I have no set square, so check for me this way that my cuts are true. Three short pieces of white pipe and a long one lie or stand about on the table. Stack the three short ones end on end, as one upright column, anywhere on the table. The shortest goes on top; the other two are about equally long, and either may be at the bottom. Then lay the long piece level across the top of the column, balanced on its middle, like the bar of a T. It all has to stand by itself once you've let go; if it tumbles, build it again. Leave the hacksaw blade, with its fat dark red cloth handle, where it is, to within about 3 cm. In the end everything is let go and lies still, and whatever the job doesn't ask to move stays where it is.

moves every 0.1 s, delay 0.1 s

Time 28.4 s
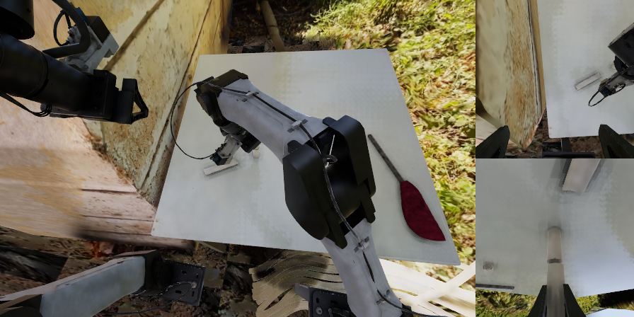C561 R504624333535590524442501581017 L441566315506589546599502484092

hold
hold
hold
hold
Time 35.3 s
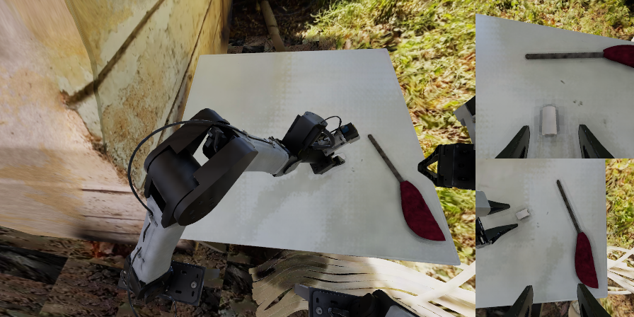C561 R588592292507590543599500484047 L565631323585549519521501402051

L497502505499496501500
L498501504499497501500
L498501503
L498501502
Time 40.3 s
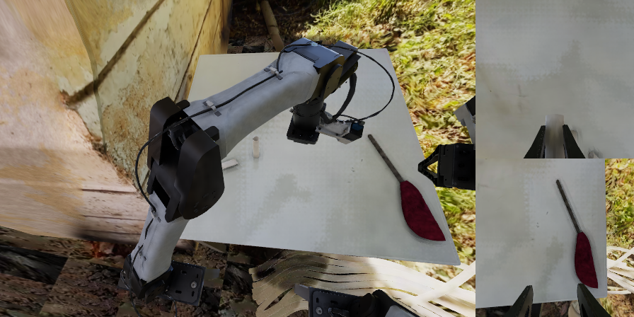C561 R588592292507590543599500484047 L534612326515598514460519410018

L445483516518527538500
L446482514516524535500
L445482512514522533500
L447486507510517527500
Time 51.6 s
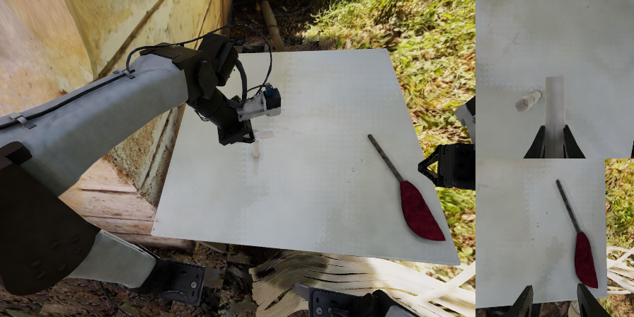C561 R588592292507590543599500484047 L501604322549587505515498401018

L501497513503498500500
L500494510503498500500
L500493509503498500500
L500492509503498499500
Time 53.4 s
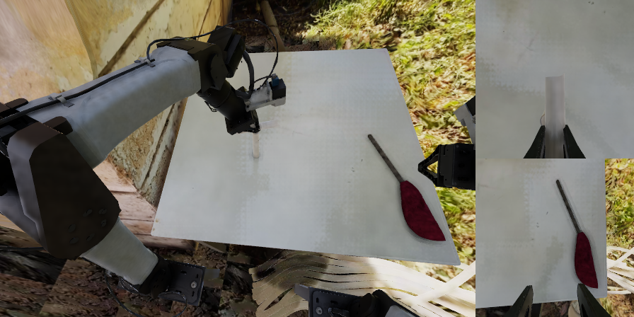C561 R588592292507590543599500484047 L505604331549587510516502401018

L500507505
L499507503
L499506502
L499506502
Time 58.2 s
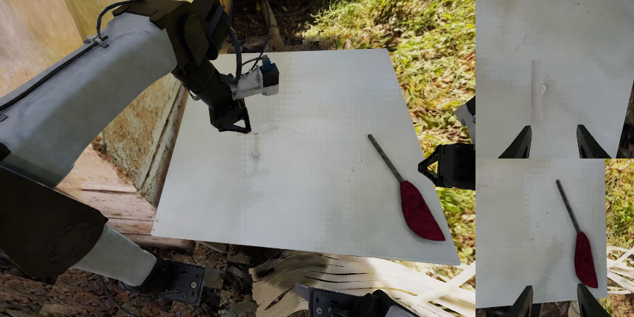C561 R588592292507590543599500484047 L498589323547588507516499401048

L501495498
hold
L501501499
hold
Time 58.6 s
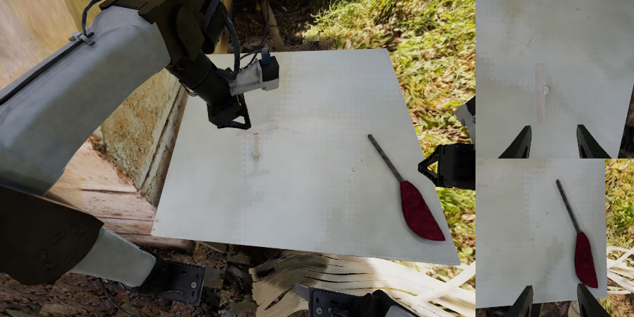C561 R588592292507590543599500484047 L498586323548587509516502401048

hold
hold
hold
hold
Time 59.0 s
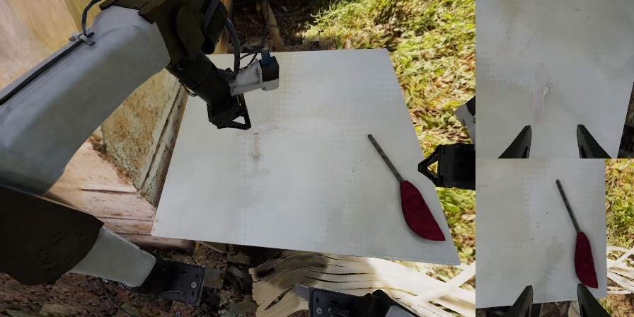C561 R588592292507590543599500484047 L498586323548587509516501401048

hold
hold
hold
hold
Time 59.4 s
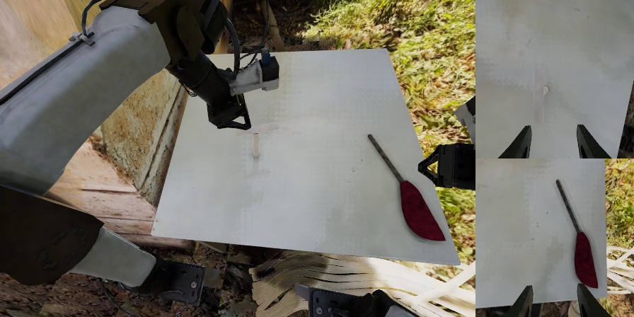C561 R588592292507590543599500484047 L498586323548587509516501401048

hold
hold
hold
hold
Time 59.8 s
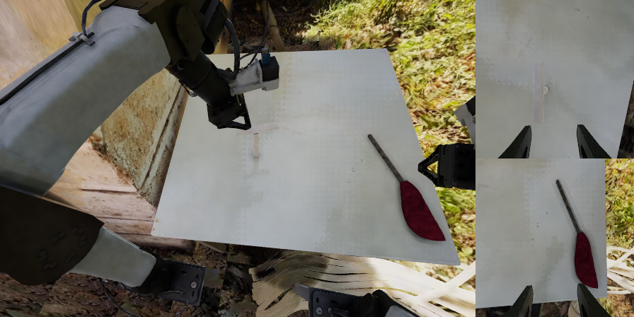C561 R588592292507590543599500484047 L498586323548587509516501401048

done
